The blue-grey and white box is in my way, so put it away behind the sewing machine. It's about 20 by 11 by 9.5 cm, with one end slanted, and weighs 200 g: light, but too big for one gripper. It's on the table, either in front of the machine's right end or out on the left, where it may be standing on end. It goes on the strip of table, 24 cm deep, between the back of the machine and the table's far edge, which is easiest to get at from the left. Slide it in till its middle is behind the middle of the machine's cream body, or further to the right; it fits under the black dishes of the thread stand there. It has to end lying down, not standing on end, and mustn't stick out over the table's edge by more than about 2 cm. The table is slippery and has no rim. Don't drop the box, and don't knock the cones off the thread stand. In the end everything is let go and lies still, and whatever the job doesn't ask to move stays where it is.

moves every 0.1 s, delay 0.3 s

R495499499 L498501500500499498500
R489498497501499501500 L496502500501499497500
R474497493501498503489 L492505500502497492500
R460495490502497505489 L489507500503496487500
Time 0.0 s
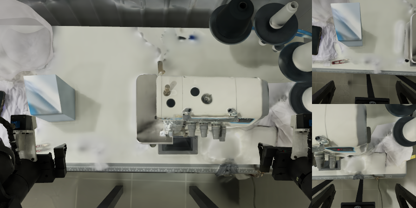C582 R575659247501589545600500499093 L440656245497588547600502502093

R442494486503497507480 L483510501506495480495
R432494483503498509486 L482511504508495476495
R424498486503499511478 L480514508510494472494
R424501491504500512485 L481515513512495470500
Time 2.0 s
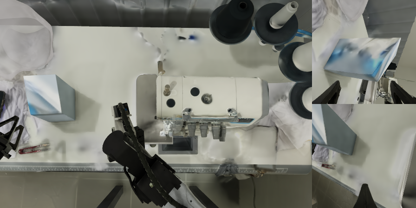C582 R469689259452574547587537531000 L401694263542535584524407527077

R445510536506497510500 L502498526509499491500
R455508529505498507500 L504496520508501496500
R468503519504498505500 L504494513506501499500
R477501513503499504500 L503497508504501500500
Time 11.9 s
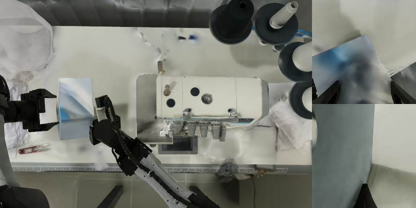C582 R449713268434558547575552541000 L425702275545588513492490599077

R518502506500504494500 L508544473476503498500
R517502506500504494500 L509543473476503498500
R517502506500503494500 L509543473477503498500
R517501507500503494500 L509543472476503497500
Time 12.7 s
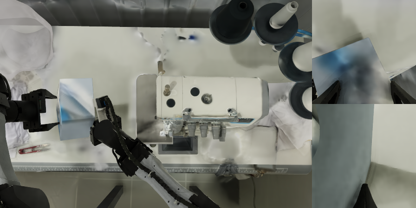C582 R450714268435560547576551541000 L425703275544589511492491599077

R504498505 L506540472478502497500
R502497505 L505539472478502498500
R498496503 L505533474480502498500
R497495504501501503500 L496520481486501500500
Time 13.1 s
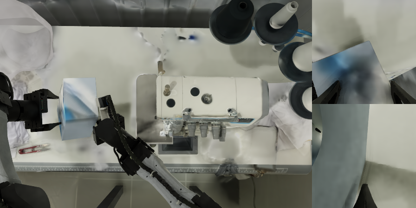C582 R453715268439563548579546540000 L425706274545589508492495600077

R492489506503500506500 L491507486491498500500
R492488506503500506500 L491500490495498501500
R493489505503501505500 L491500494496498502500
R495492504502501504500 L492501497498499502500
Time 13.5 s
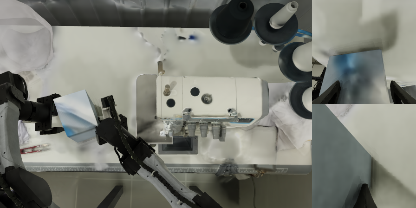C582 R455717268441566547581544539000 L430715270548588494497508600077

R497495503 L493501499
R498498501 L495501500
L497501501
L498501501
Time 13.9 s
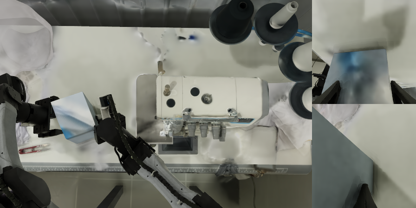C582 R453714269438562549579547540000 L429714268549587492495512599077

L498500502
L499500502
R501502500 L499500502
R501502500 L500500502
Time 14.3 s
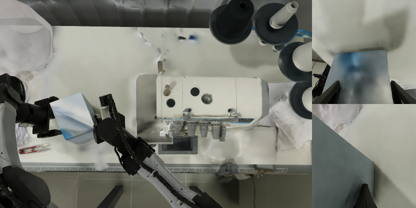C582 R453714269438561549578548540000 L428715268548587491495513599077

R501502500 L499500502
R501502499 L500500502
R501503499 L500500502
R501503499 L500500502
R501503499 L499500502
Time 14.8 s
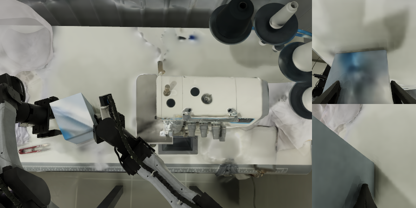C582 R453713270438561549578548539000 L428715268547588491495513599077

R505496497 L497499502501499501500
R508490496 L494497501501499502500
R519471489499500499514 L487491500501496506510
R530452483499500498506 L480486498501494509510
R542441467499501496506 L478473497502491514510
R550444454497502492500 L480461496503489518500
R556461442494503487509 L485449496504487521500
R557476436492504483507 L489445495504486522500
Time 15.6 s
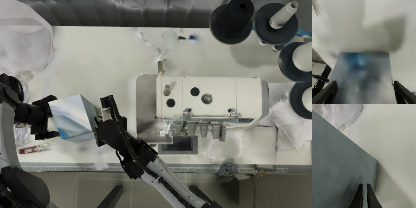C582 R456705266438561549578548539007 L425715267545589490492515599087

R561485436490505480512 L492450494503487520500
R566488438490506479508 L495457493501488518500
R575490443490507478515 L496468494501490514500
R581489447490508477512 L495475494501492512500
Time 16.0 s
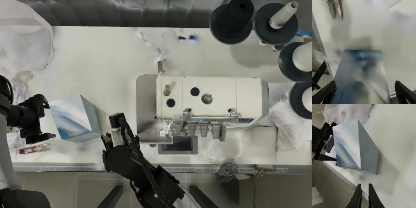C582 R467683250439563548579545541015 L421702266529596497478509597090

R589492455490508476521 L496482495501494508500
R594494461491508476515 L496486497502497506500
R600502469491508476524 L497487499503498504500
R604507475491507475517 L498488499503499504500
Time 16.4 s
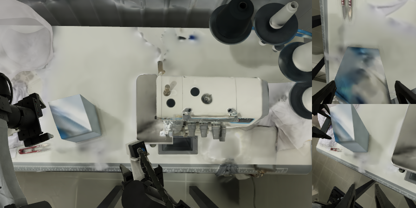C582 R485674233451574545586535536035 L421694265518598498469508595090

R606510481491507475525 L498488499503500504500
R603512481490504475517 L498488500504500503500
R591512480490501478521 L499489500504500503500
R579512479490498480512 L499492500503500502500
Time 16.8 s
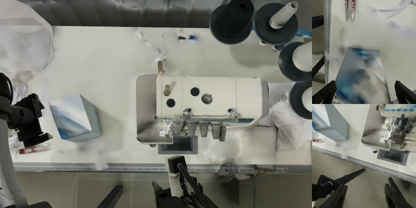C582 R515670225470585544595521525069 L420694264516599497466508594090

R556511479491495484510 L499497501
R539510482492494488500
R521509485493494492500 L500502502
R512508488494495495500 L500502502
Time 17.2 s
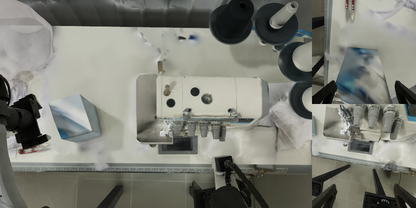C582 R540671224488590542598505517090 L420690264513599500466504594090

R508507490495497496500 L500502502
R507506492496499497500 L500503501
R507505493497500498500 L500503501
R507505493497500498500 L500503501
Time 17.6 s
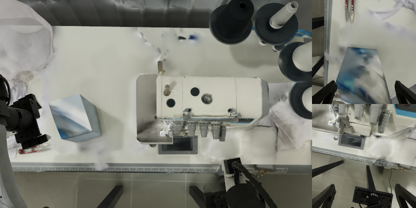C582 R544672222490592538598501522092 L420690264513599500466504594090

R506505494497500498500 L500503501
R504504495 L500503501
R502504496 L500503501
R501504498 L499503501
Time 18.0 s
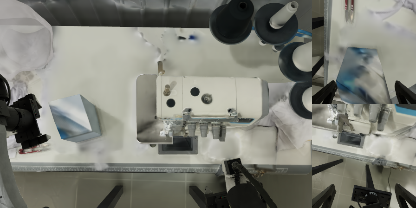C582 R545672221491592537597500522092 L420690264513599500466504594090

R500503499 L500503501
L500502501
L500502500
hold
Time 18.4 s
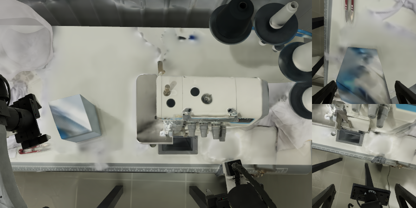C582 R546673220492593535597500523092 L420690264513599500466504594090

hold
hold
hold
L504500502499501501500
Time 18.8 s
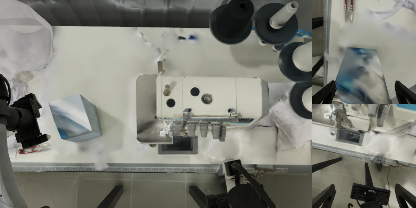C582 R546673220492593535597500523092 L420690264513599500466504594090

L507499504499502502500
L515499510498503504500
L520497515498504507500
L524496515498504508500
L526497511497503508500
L525497505496501507500
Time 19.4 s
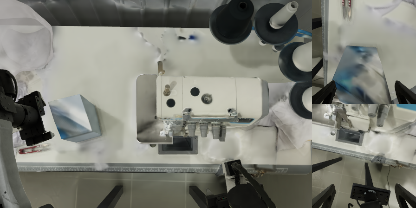C582 R546673220492593535597500523092 L423691267511599499469504595090

L525499504497500506500
L520499502497499505500
L515499501498499504500
L506502498498498503500
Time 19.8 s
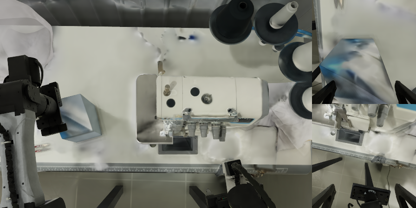C582 R546673220492593535597500523092 L434690272503600497476503597090

L501506494498498502500
L498508493498498502496
L498509492
L498508494499499501491
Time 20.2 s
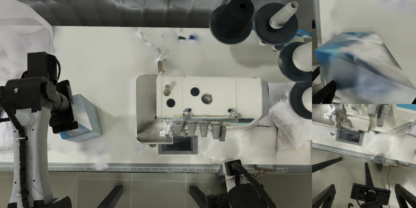C582 R546673220492593535597500522092 L439691273501600496476504597090

L498507497499500501493
L499502497500500501490
L499498493500500502490
L501494488501500502490
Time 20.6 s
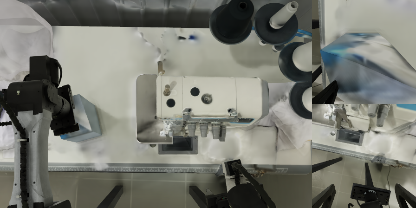C582 R546673220492593535597500522092 L439692271501600494475506597083

L502491485501500502490
L503489481502500502490
L504488478502500502490
L505488474502500502490
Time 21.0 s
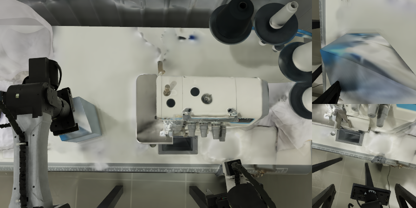C582 R546673220492593535597500522092 L439690269500600496474504597073

L506489472502500501490
L506490470502500501490
L506492469502500501490
L504494477501500501490
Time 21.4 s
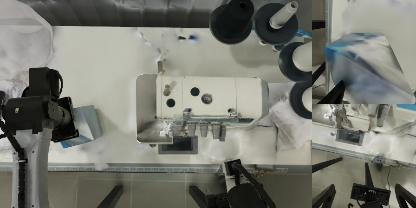C582 R546673220492593535597500522092 L441687264499600499475500597063

L502497485500500501490
L500499493499500501490
L500500494499500501490
L500500494499500501491
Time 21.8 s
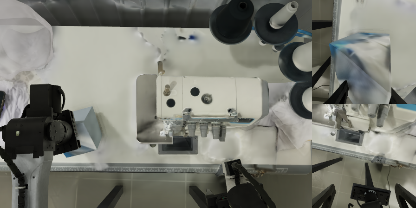C582 R546673220492593535597500522092 L443684257498600503475496597051

L500500494499500500495
L500500494499500500495
L500500494499500500495
L500500495499500500505
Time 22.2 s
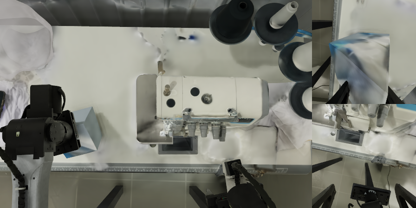C582 R546673220492593535597500522092 L443684257498600503474496597049

L500501497
L500501497
L500501498
L500501498
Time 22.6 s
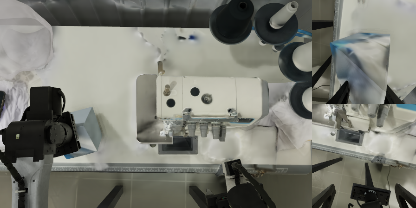C582 R546673220492593535597500522092 L443684256497600503474496597049

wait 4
L500499503503500501500
L500497508508500502500
L501495513514501504500
L501493518520501505500
L502492525526502505500
L501490534530502506500
L501490542533502506500
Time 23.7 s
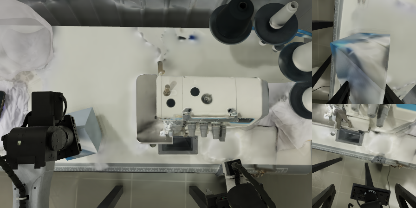C582 R546673220492593535597500522092 L444683254496600507475492597048

L502491551536503505500
L503493556538504504500
L505496558538505503505
L508500558537507502500
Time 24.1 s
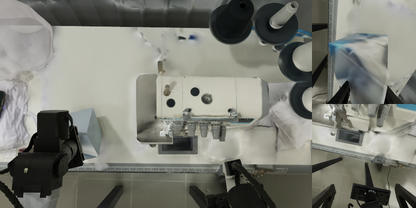C582 R546673221492593535597500522092 L445682251490596525480473594047

L510502556536509501500
L500500500500500500500
L500500500500500500500
L500500501498500499505
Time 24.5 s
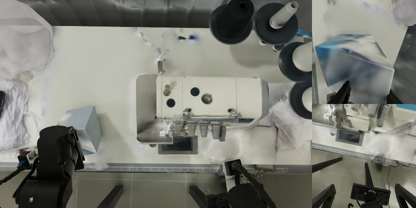C582 R546673221492593535597500522092 L444680253486587547485452586046

L500500503
L500501502
L501503502498500499505
L501503502
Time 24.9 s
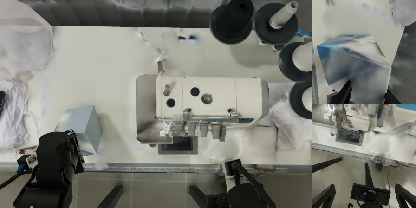C582 R546673221492593535597500522092 L444680252486586549486449585043

L501503503
L501503503498500499505
L501503503
L501502503
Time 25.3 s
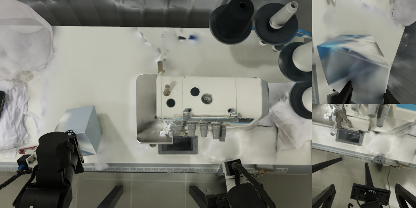C582 R546673221492593535597500522092 L444680252486586549486450585041

L501502503
L501502503499500499505
L501504500496502497514
L501505497494504494513
L501506496488504494513
L501505497485503494505
